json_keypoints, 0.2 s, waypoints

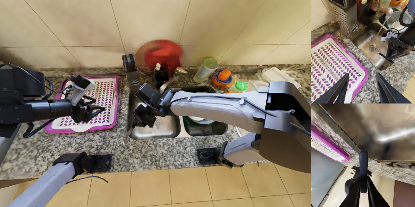R 168 89 77, -20 62 -76, -60 -69 -41, 16. L 224 233 188, 42 -51 -75, -69 -72 10, 60. Camera 49 12 562, 42 -5 -91, -5 -100 3
{"right": {"points": [191.6, 14.6, 167.5, 179.0, 101.7, 83.9, 157.3, 77.0, 69.2]}, "left": {"points": [174.0, 293.2, 278.5, 196.7, 203.7, 192.0, 252.0, 261.4, 184.1]}}

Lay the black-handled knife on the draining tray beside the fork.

{"right": {"points": [184.3, -16.5, 249.4, 153.5, 86.0, 194.2, 140.8, 74.6, 183.9]}, "left": {"points": [151.4, 268.9, 297.9, 179.2, 160.9, 234.5, 253.6, 211.9, 245.3]}}
